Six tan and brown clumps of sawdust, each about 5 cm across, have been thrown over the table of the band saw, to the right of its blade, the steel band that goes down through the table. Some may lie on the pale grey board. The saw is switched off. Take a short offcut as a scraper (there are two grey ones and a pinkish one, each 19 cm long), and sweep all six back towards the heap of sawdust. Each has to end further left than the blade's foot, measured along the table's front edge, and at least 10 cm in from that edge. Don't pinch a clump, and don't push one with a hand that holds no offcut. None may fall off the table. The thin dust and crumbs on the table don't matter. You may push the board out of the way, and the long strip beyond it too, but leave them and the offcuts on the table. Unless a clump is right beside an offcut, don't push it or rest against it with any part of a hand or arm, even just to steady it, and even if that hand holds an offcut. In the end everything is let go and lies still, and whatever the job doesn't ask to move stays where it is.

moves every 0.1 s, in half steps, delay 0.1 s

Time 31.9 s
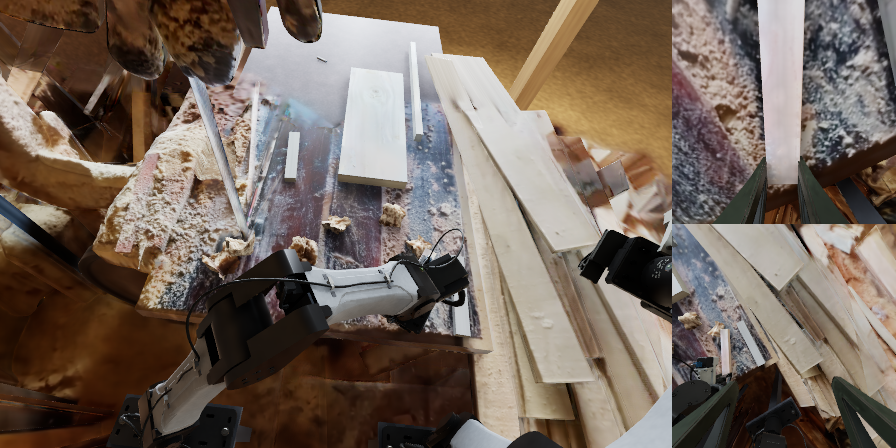C556 R604600299526588539583501444092 L543672315512597521589499454029

L440504543503430503490
L424504526505434503490
L415502516506438501490
L397502500507448503490
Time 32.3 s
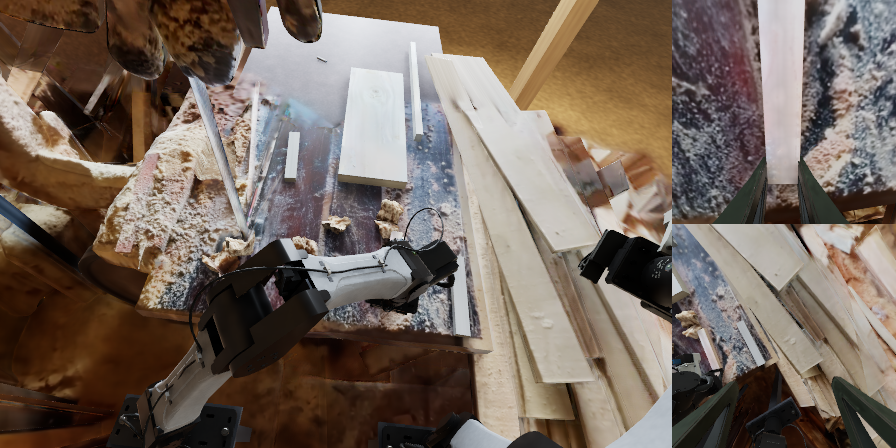C556 R604600299526588539583501444092 L536673319506597523599497485029

L387504490505458505490
L382504481504468507490
L385504476504476507490
L387504473504486507490
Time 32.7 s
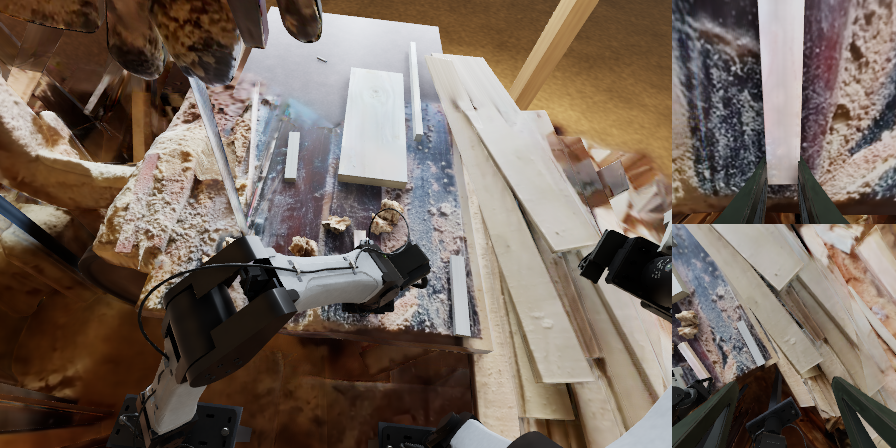C556 R604600299526588539583501444092 L521673317502597524600497503028

L389504473504494509490
L388504471504498509490
L391502473504500507490
L394504468501502506490
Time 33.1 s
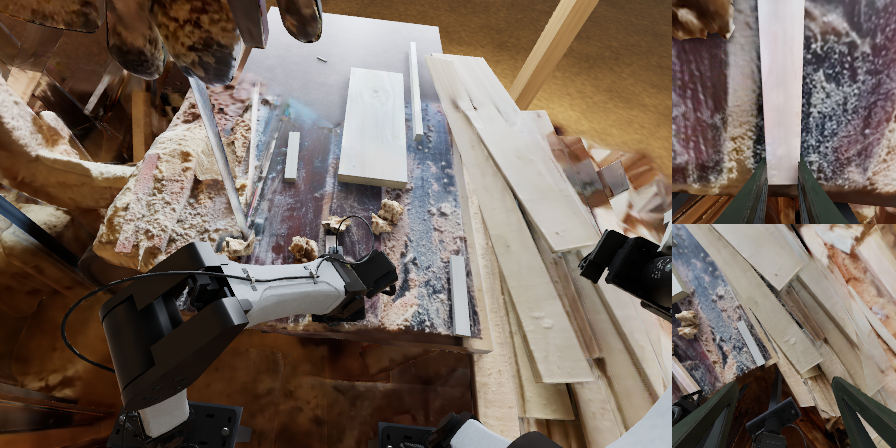C556 R604600299526588539583501444092 L503673312500597524600498507028

L399506464499506502490
L403506465500510502490
L403506465500512502490
L402506470501516504490
